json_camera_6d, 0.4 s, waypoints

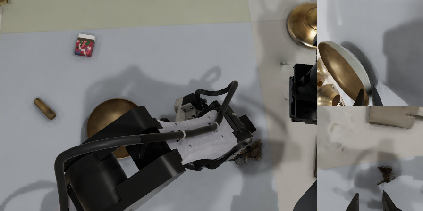R 257 8 757, -1 36 93, -9 93 -36, 31. L -25 73 844, -62 -4 79, 64 56 53, 10. Camera 847, 0 -35 -94
{"right": {"position": [0.257, 0.008, 0.757], "rotation": [0.996, 0.091, -0.020, -0.092, 0.930, -0.357], "gripper": 0.031}, "left": {"position": [-0.025, 0.073, 0.844], "rotation": [0.461, -0.829, 0.318, 0.639, 0.558, 0.529], "gripper": 0.010}}

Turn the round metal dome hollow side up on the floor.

{"right": {"position": [0.257, 0.007, 0.757], "rotation": [0.996, 0.091, -0.016, -0.090, 0.928, -0.361], "gripper": 0.072}, "left": {"position": [-0.026, 0.078, 0.843], "rotation": [0.447, -0.832, 0.330, 0.651, 0.555, 0.518], "gripper": 0.036}}
